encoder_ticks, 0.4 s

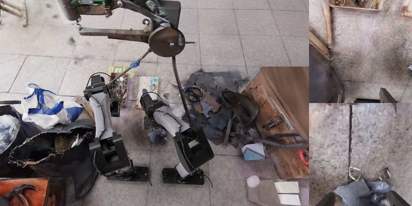R joints 33 91 57 -51 7 29, 243 8 57, 13 -4 -99, 7 -100 5, 73. L joints 21 85 75 -76 2 16, 248 231 160, 7 0 -100, 9 -100 1, 58. Camera -96 10 965, 46 1 -89, 5 -100 1
2420,3087,2698,1473,2123,2373,73,2290,3010,2901,1186,2074,2231,58

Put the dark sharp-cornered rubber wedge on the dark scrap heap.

2402,3010,2658,1384,2068,2309,73,2290,3010,2901,1186,2074,2231,59
